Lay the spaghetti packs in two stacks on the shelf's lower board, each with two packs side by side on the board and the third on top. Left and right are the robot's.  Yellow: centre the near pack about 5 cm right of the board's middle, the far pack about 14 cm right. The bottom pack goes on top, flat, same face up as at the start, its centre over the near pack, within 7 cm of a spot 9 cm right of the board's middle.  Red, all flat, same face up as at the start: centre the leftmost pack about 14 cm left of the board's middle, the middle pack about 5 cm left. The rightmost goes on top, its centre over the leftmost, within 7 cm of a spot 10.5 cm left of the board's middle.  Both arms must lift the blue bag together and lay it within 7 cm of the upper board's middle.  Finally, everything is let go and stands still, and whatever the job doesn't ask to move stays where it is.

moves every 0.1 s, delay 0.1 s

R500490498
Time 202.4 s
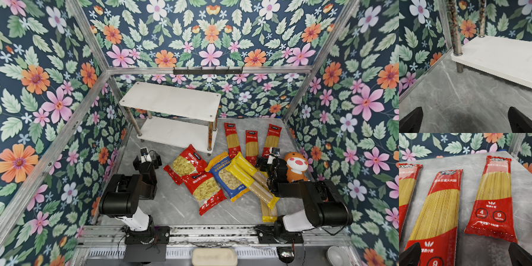C551 R596705374511542590599505486095 L423697374466520592594507534096

R500480495
R496465486499495499484
R493455479498491498484
R485467468493483497491
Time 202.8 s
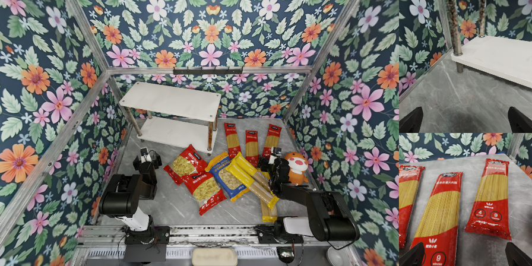C551 R596698371510541591599505487083 L423697374466520592594507534096

R480487458487477495500
R474508450481471493500
R471515445478468493500
R468512444479466493500
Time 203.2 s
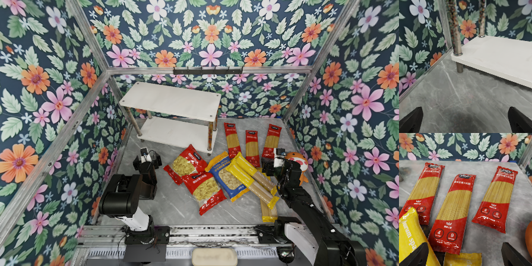C551 R592690360495546589600499506079 L423697374466520592594507534096

R466507443481464494500
R465506441481463494500
R465506438481463495500
R466510438482464495500
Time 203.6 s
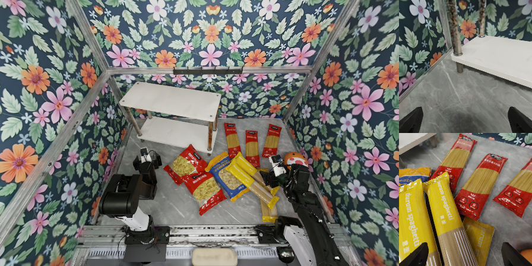C551 R585690345474561575593495536079 L423697374466520592594507534096

R467513438483466496500
R473527450486473498500
R479537461490479499500
R486536475494487501500
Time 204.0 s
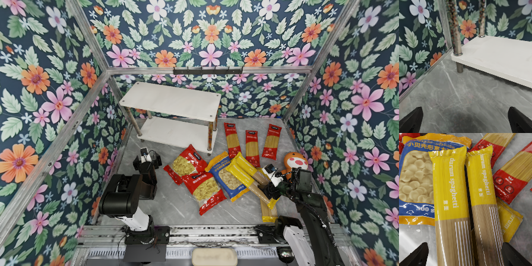C551 R577696330459573556578495563079 L423697374466520592594507534096

R490532483495492502500
R492514492499495502500
R493504497501496502500
R494499499501496503500
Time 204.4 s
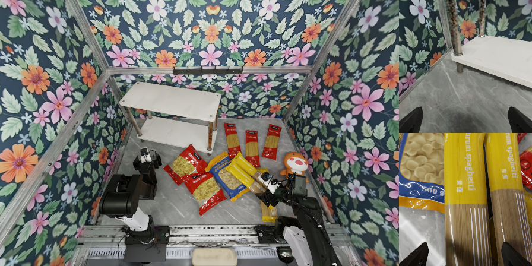C551 R576704327458575551575498566079 L423697374466520592594507534096

R494499497500497503500
R494500496499497503500
R493500496499497503500
R495501496499498503500
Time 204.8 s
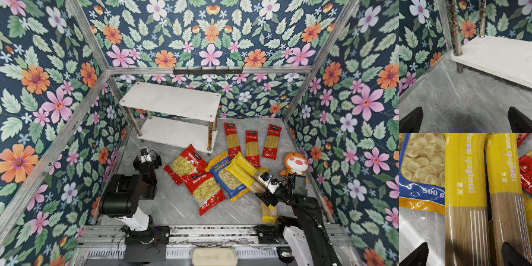C551 R576704327457575551574497567079 L423697374466520592594507534096

R496501497
R497502497
R499501498
R499502498
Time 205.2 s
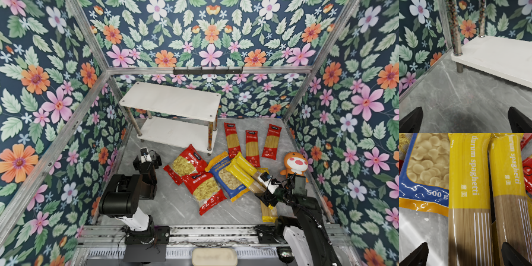C551 R575704327455573550573499568079 L423697374466520592594507534096

R500501498
hold
hold
hold
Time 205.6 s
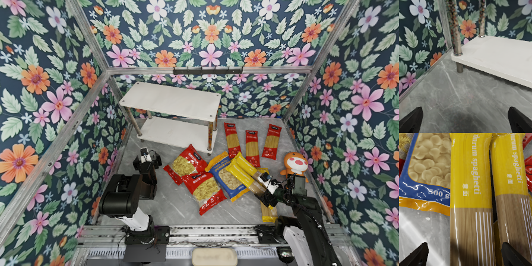C551 R574704326454574549573500568079 L423697374466520592594507534096

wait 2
R501506504
R501513507
R501520508
R501522510
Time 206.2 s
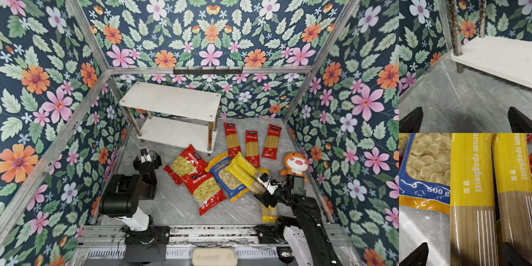C551 R574708326454575547573502568079 L423697374466520592594507534096

R502521511504500499500
R502520511504501499500
R501522506
R501522503
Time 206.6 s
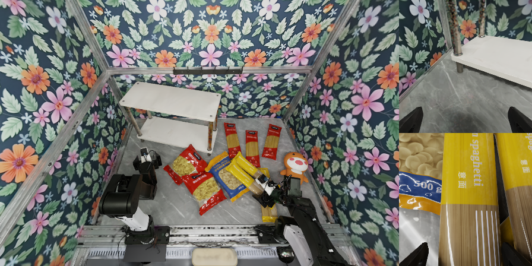C551 R574715328453574549572500569079 L423697374466520592594507534096

R502515502
R502508502
R502502502500502499460
R502501501499502499460
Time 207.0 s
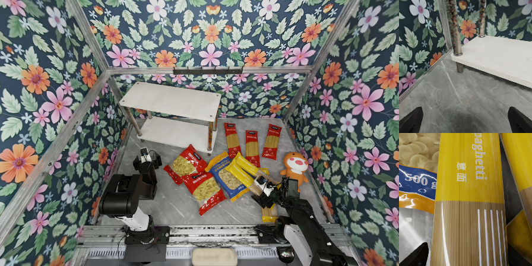C551 R574717328453573550572499569072 L423697374466520592594507534096

R501502499498501500460
R501502499498501499460
R501502499498501499460
R501502499
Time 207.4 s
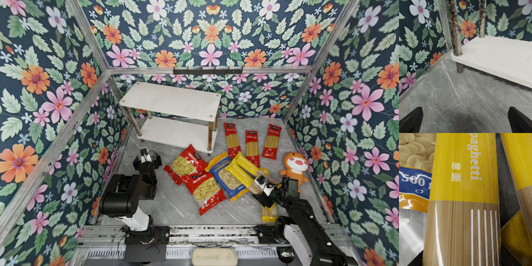C551 R574717329454573550572499569065 L423697374466520592594507534096

R501502499
R501502499
R501502499
R502502499
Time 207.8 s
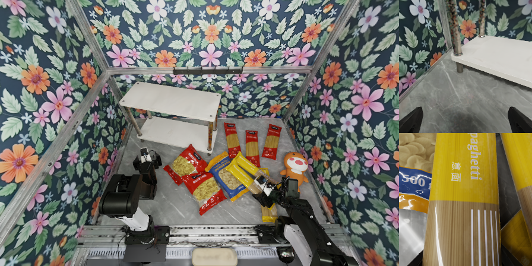C551 R574717329454573550573499569065 L423697374466520592594507534096

R502502499
R502501499
R502501499
R502501499
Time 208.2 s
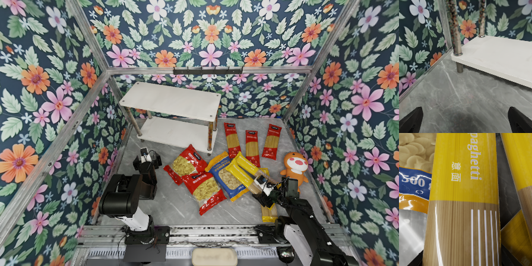C551 R574717329454573550573499569065 L423697374466520592594507534096

R502501499
R502501499
R502502499
R501502499
R501501499
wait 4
L506498497498503501500
L511496494497507501500
L522491488495514502500
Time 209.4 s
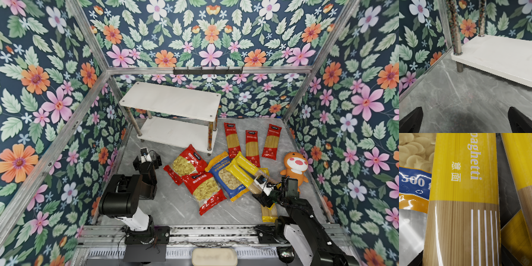C551 R574717329454574549573499569065 L423697374466521592594507533096

L532490483492519503500
L543492478487526505500
L550497475483530506500
R500490500 L554504471478533507500
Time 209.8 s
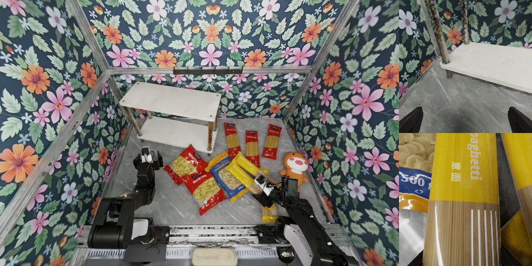C551 R574717329454574550573499569065 L431688369481520596598509518096

R500479500 L557509469476535508500
R500459500 L558507469475536508500
R498444501 L558506467475537508500
R483431508504491503490 L557505465476537508500
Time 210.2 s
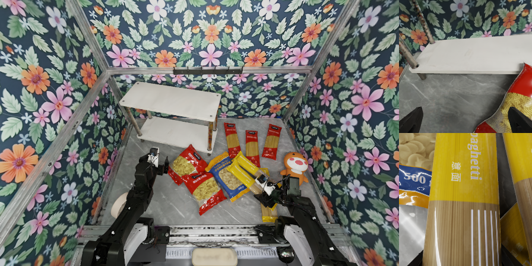C551 R576714326458579545575501567065 L447683362510533594598515485096

R468421519509482505490 L556503462477537508500
R449433528512472507490 L556500460478536507500
R440449532512468508490 L555496459480536507500
R435465533511466509490 L554494460481536506500
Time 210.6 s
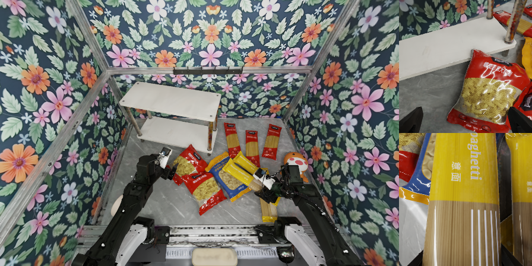C551 R569699325455584532562503578065 L463679354537551578585515450096

R433466537513466510490 L551495459481535507500
R430460543517465512490 L549494459481534506500
R426456547519464515490 L547492460482533506500
R424457545517463516490 L539493463485529505500
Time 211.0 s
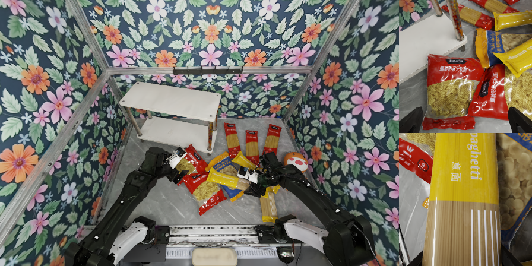C551 R554699328452587508534510594065 L480674345556564553563510423096

R423460540514462517490 L533495466486526504500
R423462532511462518490 L522498471489520503500
R425463525508462518490 L517498477491516502500
R433465517505467519490 L510499483494511501500
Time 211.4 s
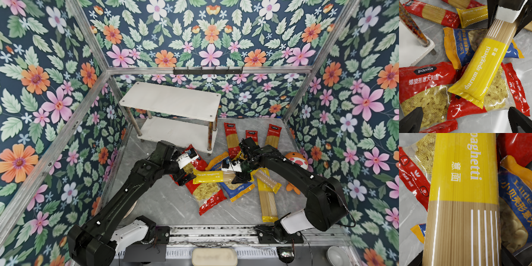C551 R537696339453588495500506600065 L490672338562572532543503410096

R440466511502471519490 L506499487496508500500
R452469504501477519490 L504499490497505499500
R459470501500482519490 L504498491498504499500
R467472498499488519490 L504498492498504499500
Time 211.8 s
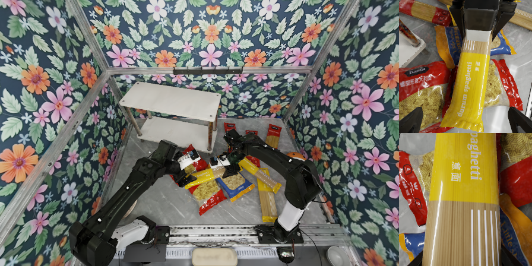C551 R525694344457589484474505597065 L491672336562573527539501408096

R471472497499492520490 L504498493498504499500
R473472498499495520490 L503497494498503499500
R473472499499496520490 L502498496
R472472499499496520490 L502499498
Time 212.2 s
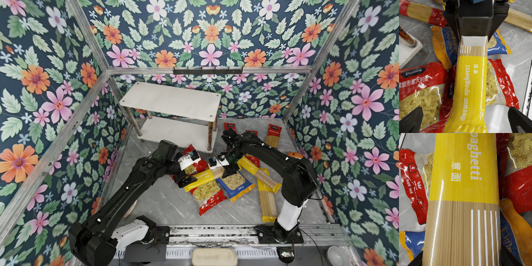C551 R525694344458589481469506595065 L491672334564573525537499407096

R472472500499496521490
R473474499499497520490
R477478498498497518490
R482482496497498514490
